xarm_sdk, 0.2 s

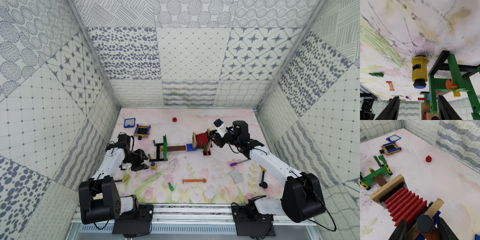R 365 -115 194, 55 66 -51, 77 -64 0, 39. L 229 261 98, 12 -48 -87, 97 24 0, 51. Camera -95 65 906, 62 1 -78, 1 -100 0
right.set_servo_cartesian([365.4, -114.7, 194.1, -179.5, -59.3, 49.7])
right.set_gripper_position(378)
left.set_servo_cartesian([229.5, 260.9, 97.9, -179.9, 29.5, 103.8])
left.set_gripper_position(497)

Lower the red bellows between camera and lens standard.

right.set_servo_cartesian([370.4, -112.6, 197.7, -179.3, -59.9, 49.2])
right.set_gripper_position(379)
left.set_servo_cartesian([229.5, 260.9, 97.9, -179.8, 29.5, 103.8])
left.set_gripper_position(489)
